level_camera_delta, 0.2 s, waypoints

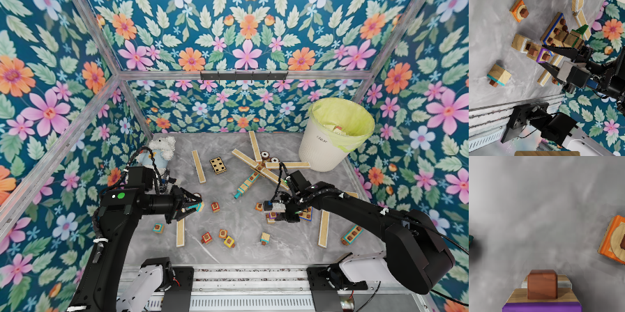R 179 732 261, -45 89 -2, -6 0 100, 31. L -123 551 234, 80 55 25, 43 -80 41, 30. Camera 799, 0 78 62, 100 0 0

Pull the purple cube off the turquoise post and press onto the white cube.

R500502501500500500469 L500500500500500500470
